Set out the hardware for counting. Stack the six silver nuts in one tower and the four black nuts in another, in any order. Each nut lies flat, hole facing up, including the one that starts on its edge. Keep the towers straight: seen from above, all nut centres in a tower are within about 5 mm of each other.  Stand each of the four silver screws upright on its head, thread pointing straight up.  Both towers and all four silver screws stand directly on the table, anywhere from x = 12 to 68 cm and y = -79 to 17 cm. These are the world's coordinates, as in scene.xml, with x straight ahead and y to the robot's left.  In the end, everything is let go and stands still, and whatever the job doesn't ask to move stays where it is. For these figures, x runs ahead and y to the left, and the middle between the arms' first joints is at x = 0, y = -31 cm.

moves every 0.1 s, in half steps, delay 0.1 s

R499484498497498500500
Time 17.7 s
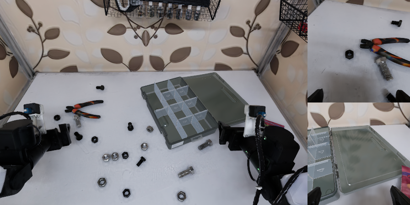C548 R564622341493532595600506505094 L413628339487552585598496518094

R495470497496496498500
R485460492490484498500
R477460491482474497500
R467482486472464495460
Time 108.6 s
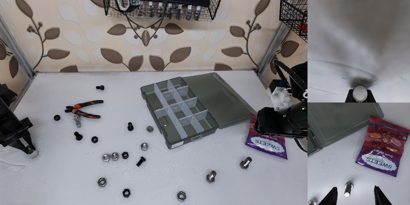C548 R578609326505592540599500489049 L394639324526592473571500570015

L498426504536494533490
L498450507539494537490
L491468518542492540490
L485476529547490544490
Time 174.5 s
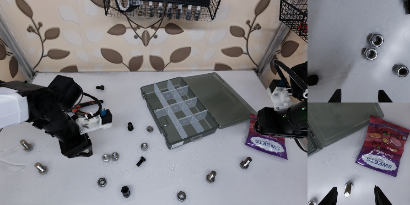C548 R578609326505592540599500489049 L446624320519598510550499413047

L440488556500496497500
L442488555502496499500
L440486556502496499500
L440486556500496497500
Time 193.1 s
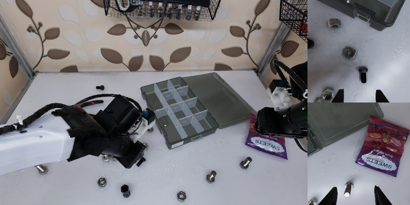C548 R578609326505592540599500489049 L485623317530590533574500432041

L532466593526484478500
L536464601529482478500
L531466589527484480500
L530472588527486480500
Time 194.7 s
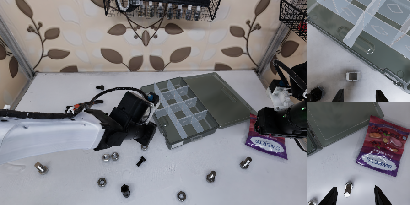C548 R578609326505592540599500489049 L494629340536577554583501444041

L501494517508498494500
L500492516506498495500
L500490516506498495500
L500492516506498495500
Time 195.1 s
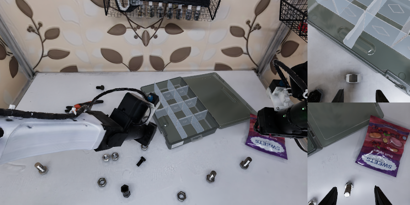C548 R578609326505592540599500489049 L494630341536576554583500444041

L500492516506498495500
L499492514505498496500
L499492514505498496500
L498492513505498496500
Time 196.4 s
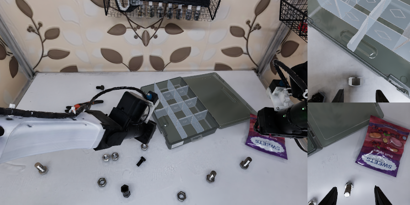C548 R578609326505592540599500489049 L494629343536574556584500445041

hold
hold
L502512512500504500500
L502524521
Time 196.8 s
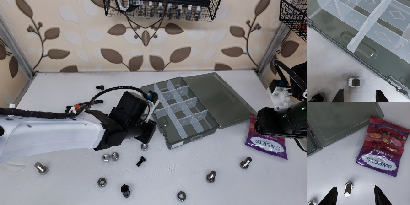C548 R578609326505592540599500489049 L494629343537574556584500445041

L503524519
L506520516502506499500
L514508514505508496500
L516506515506508495500
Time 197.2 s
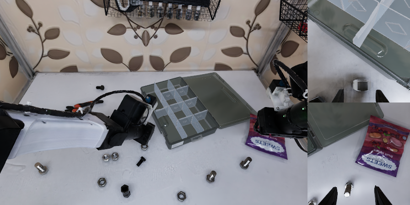C548 R578609326505592540599500489049 L492635345535576555584500446041

L512512511505508496500
L509512508503506497500
L508506506503506497500
L507510502502506499500
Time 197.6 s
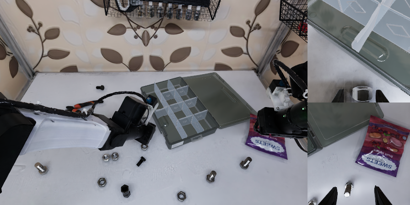C548 R578609326505592540599500489049 L493637347537574556584500445041

L506514500
L504518499
L503514497
L503508497
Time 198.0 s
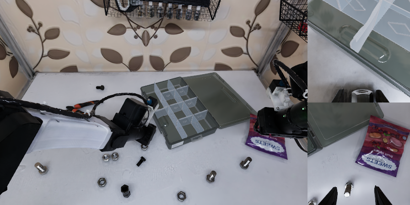C548 R578609326505592540599500489049 L494640347537574556583500445041

hold
hold
hold
hold
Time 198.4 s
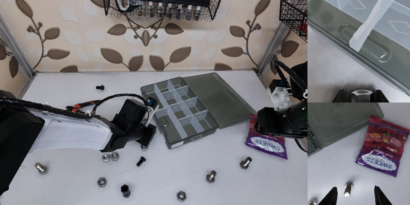C548 R578609326505592540599500489049 L494640347538574556583500444041

hold
hold
hold
hold
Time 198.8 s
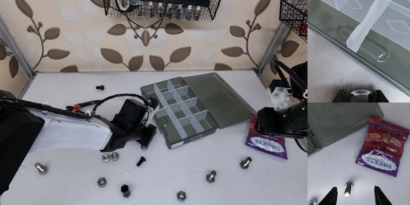C548 R578609326505592540599500489049 L494640347539574555582500443041

hold
hold
L498500501500500500474
L498500501500500500474
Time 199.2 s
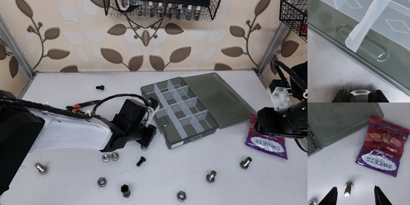C548 R578609326505592540599500489049 L494640347539574555582500443034

L500500500500500500486
L500500500500500500489
L500500500500500500489
L500500500500500500489
L500482500
L500462500
L492432494495500504490
L484400487492500506490
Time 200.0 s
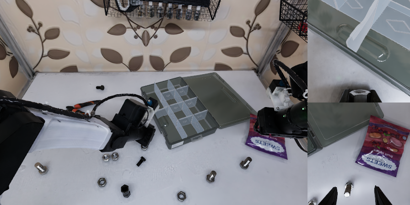C548 R578609326505592540599500489049 L494640346538574555582500443026

L467400476483500511490
L454410468479500515490
L440444454470500520490
L431476440462500527490
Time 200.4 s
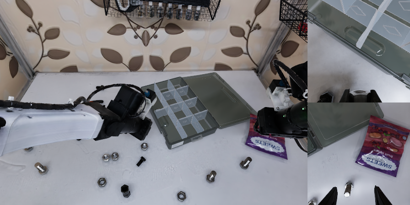C548 R578609326505592540599500489049 L489630344534580549582500443026

L427488433459502529490
L429482435461502528490
L430474436461502525490
L429470437463502524490
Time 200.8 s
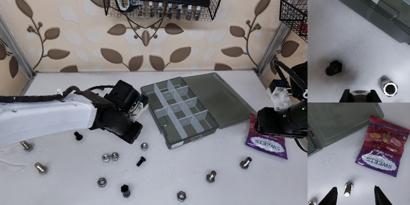C548 R578609326505592540599500489049 L479632336521593531582500443026

L429470435463502524490
L426472431462502527490
L428472430461502528490
L426474429461502528490
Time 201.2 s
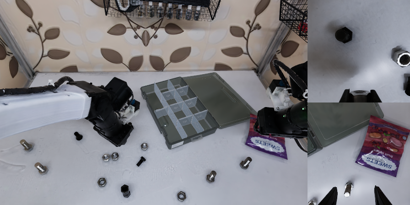C548 R578609326505592540599500489049 L469632329510598514582500443026

L424480428458502528490
L420488424455502530490
L418490422453502532490
L420494421452502533490
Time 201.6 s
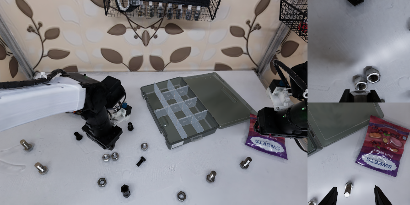C548 R578609326505592540599500489049 L460630323500600499582499443026

L439490434462502527490
L443490439465502527490
L445488444468502524490
L446490449470502523490
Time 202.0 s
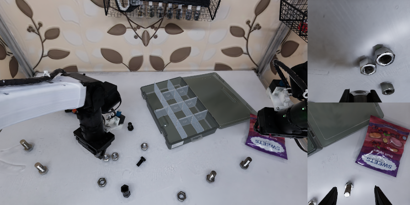C548 R578609326505592540599500489049 L453632317491598484582498443026

L451496455473502523490
L457498458476502521490
L462500459477502519490
L464498460479502518490
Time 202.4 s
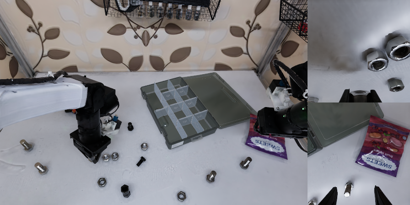C548 R578609326505592540599500489049 L449634314486596477582498443026

L466494460479502518490
L469498461479502515490
L472500461480502514490
L472504464480500514490
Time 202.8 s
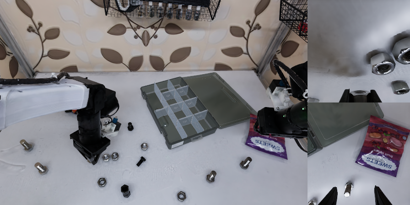C548 R578609326505592540599500489049 L448636314484596475582498442026

L473502465483500514490
L476498468485500513490
L478492468486500512490
L480490470486500512490
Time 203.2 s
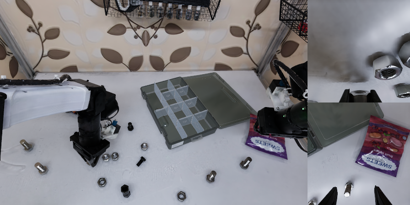C548 R578609326505592540599500489049 L447637313484595473582498442026

L480488470486500512490
L480488470486500512490
L480488470486500512490
L478488468486500512490
L478488468486500512490
L480488470486500512490
L480488470486500512490
L480488470486500512490
L480488470485500510490
L481488469485500510490
L481488469485500510490
L481488469485500510490
L481488469485500510490
L481488469485500510490
L482490473488500510490
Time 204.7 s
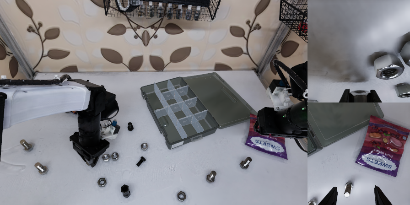C548 R578609326505592540599500489049 L446637313482595473582499442026

L486490478491500508490
L490492485492500506490
L492494488495500504490
L494494490
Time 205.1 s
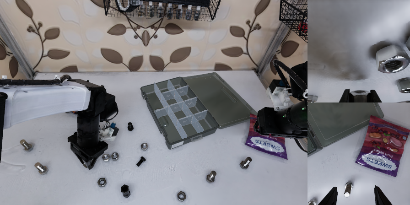C548 R578609326505592540599500489049 L445637311480593470582499442026

L495494491
L495496491
L495496491
L494502490
L494508490
L494512490
L496512495
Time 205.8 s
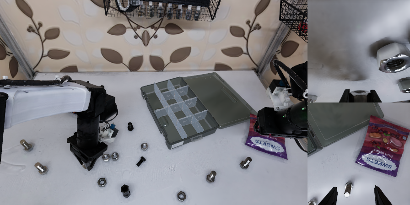C548 R578609326505592540599500489049 L445637310479593469582499442026

L499514498
L497516500
L499514498
L497510500
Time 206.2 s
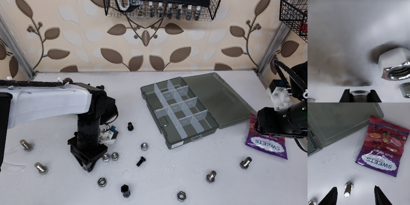C548 R578609326505592540599500489049 L444639310479593468582499442026

L497504500
hold
hold
hold
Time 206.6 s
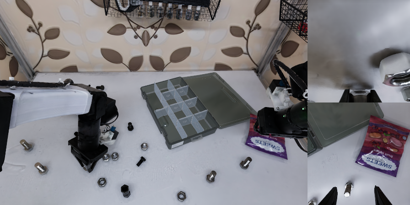C548 R578609326505592540599500489049 L444640310479593469582499442026

hold
hold
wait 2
L500500500500500500529
L500500500498500501529
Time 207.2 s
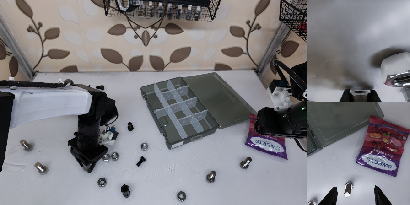C548 R578609326505592540599500489049 L444640310479592468582499442030

L500500500500500500519
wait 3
L503482500
L503464500
L509440495506498495500
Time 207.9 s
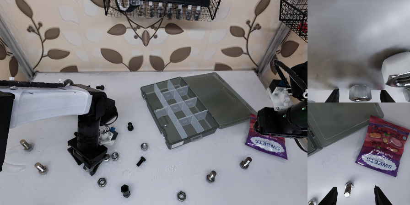C548 R578609326505592540599500489049 L444640309478592468582499442053

L516418491515494490500
L528420484529490481496
L536432475536486475500
L542460467538486473500
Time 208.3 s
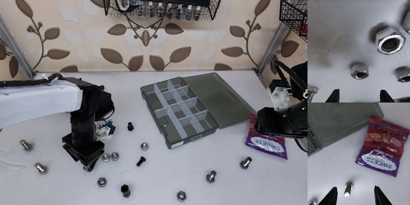C548 R578609326505592540599500489049 L444631308482595475583501444051

L552478474541484471500
L556484486545482470500
L560482494548482467500
L561482501551482467500
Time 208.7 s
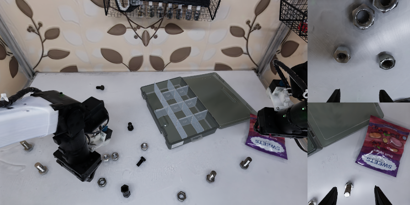C548 R578609326505592540599500489049 L448629300492599491586502449050

L559484505548482467500
L549486514536484475500
L541492520530486480500
L536496524527490482500
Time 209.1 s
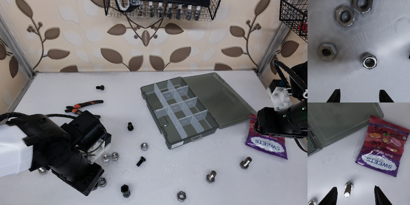C548 R578609326505592540599500489049 L453629296502600507589501454050

L532500520525492484500
L530492519524494485500
L528492524520496486500
L528494524518496487500
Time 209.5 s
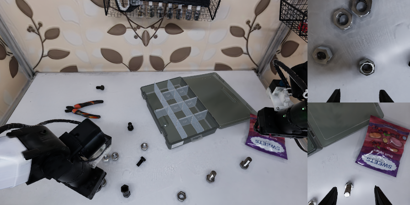C548 R578609326505592540599500489049 L454631296504599513590502457050

L525498523514498488500
L525496521514498488500
L522492520512500490500
L520490517511500491500
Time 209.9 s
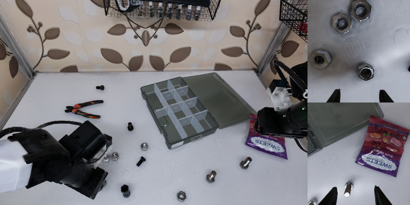C548 R578609326505592540599500489049 L455633296506599515591501458050

L520488517509500492500
L519488516509500492500
L519488516509500492500
L519488516509500492500
L519488516509500492500
L519488516509500492500
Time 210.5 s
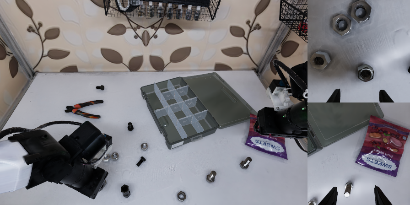C548 R578609326505592540599500489049 L455633297506599516591501458050

L517488514509500492500
L513490510506500495500
L509490508505500496500
L507492505
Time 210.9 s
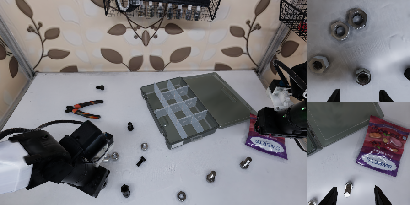C548 R578609326505592540599500489049 L457633298508598518591500459050

L505492506
L505492506
L505492506
L507492505
L505492506
L505492506
L505492506
L504492505
L504492505
L504492505
L504492505
L504492505
L504492505
L504494505
L504494505
L504496505
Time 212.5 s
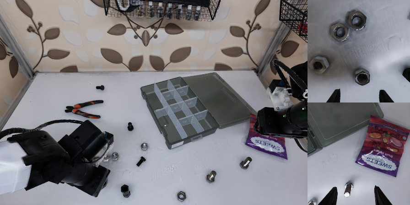C548 R578609326505592540599500489049 L457632298509598519591500459050

L503496503
L507508505
L511520507502502499500
L510520505
L504532499
L498538494
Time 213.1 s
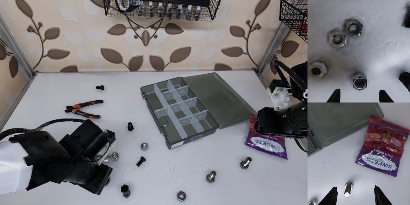C548 R578609326505592540599500489049 L459632300511597522591499458050

L495544491495502504500
L495542491494502505500
L495538491495502504500
L495536491
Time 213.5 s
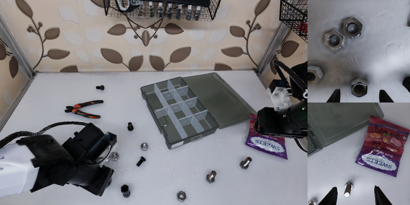C548 R578609326505592540599500489049 L459635300511597522591499458050

L494536490495502504500
L494534490497502505500
L494528490497502505500
L492524491494500505500
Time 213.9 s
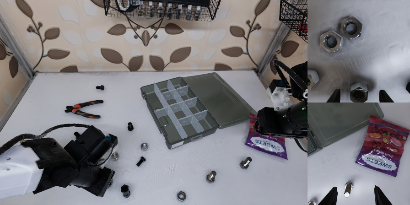C548 R578609326505592540599500489049 L459638300511597522591499458050

L492522491494500505500
L491522489494500505500
L491518489495500504500
L492518491495500504500
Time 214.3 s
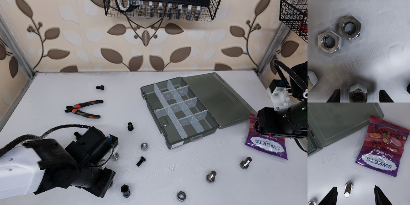C548 R578609326505592540599500489049 L460638300511597522590499457050

L491518489494500505500
L491518489494500505500
L491518489494500505500
L491518489494500505500
L491518489494500505500
L490520488494500505500
L491518489495500504500
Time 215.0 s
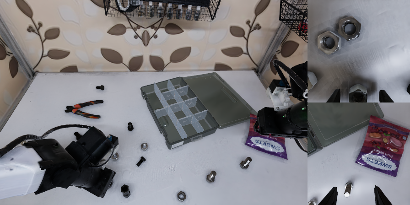C548 R578609326505592540599500489050 L460639300511597522590499457050

L492514491
L495508494
L496508495
L496508495
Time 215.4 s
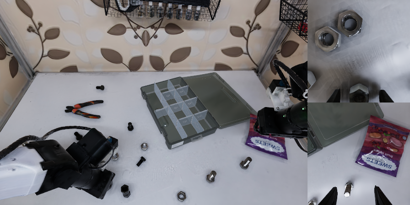C548 R578609326505592540599500489050 L459640299510597521590500457050

L496508495
L496508495
L496508495
L496506495
L496506495
L496506495
L496506495
L496506495
L496506495497500503461
L497506497498500501461
L497504497498500501480
L497502497498500501489
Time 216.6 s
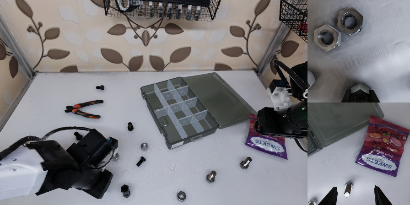C548 R578609326505592540599500489050 L459640299510597521591500457023

L497502497498500501489
L499502498498500501489
L497486497
L497470497
L482440510
L471412525500498500490
L458412541
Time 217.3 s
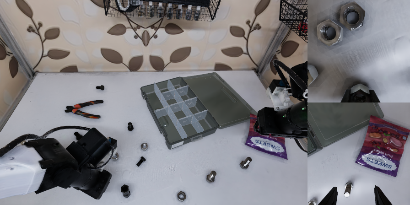C548 R578609326505592540599500489050 L457637299508598519591501458023

L453434540500500497490
L453462524
L468474514494506500490
L482482516497506497490
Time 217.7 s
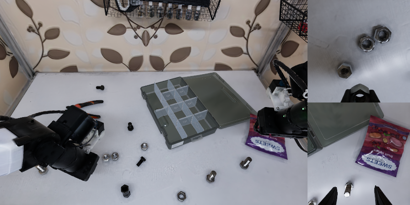C548 R578609326505592540599500489050 L449629306506598521593502462023

L490486519502506496490
L491494521502506496490
L494496521502504496490
L497498521500504494490
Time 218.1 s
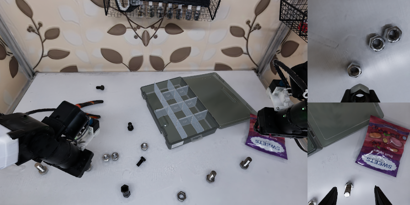C548 R578609326505592540599500489050 L446629307506598520592502462023

L503500519502504493490
L506502516503504495490
L507506515503504495490
L506504510503504495490
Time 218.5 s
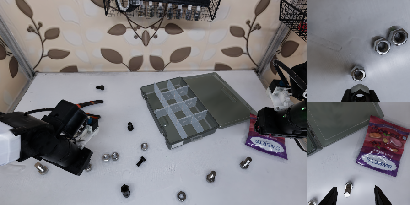C548 R578609326505592540599500489050 L445630309506598520592502461023

L505504506
L504500505
L504498505
L504498502
